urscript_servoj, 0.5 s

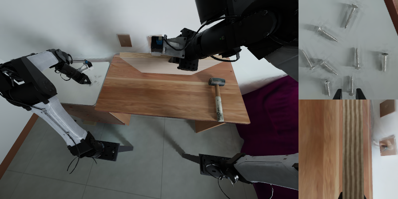R joints 38 96 108 -60 -5 -59, 337 -25 311, 47 49 -74, 84 0 54, 17. L joints 31 128 102 -59 10 58, 399 514 31, 16 -11 -98, -47 -88 3, 18. Camera 46 5 570, 43 11 -90, 12 -99 -7
servoj([0.6647, 1.6814, 1.8923, -1.0407, -0.0911, -1.0240]) # right
rq_move(210) # right
servoj([0.5442, 2.2339, 1.7753, -1.0342, 0.1831, 1.0122]) # left
rq_move(206) # left

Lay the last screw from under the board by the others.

servoj([0.9422, 1.2791, 1.2167, -0.5889, 0.2512, -0.9549]) # right
rq_move(253) # right
servoj([0.6858, 2.2233, 2.0091, -1.2971, 0.1903, 1.1496]) # left
rq_move(119) # left
